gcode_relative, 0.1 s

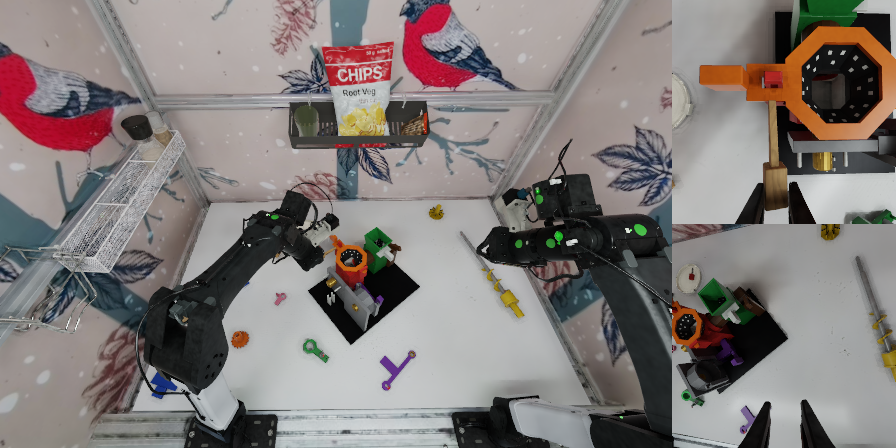R 290 -261 305, 50 21 -84, -1 -97 -24, 22. L 378 114 154, 26 -37 -89, -80 -60 1, 16. Camera -51 62 798, 65 0 -76, -1 -100 -1

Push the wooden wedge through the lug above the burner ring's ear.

T1 G91 G1 X0.0 Y0.0 Z0.0 A0.0 B0.0 C0.0 S22.6
T2 G91 G1 X-0.4 Y-1.5 Z-0.4 A-0.9 B0.4 C-0.6 S0.0
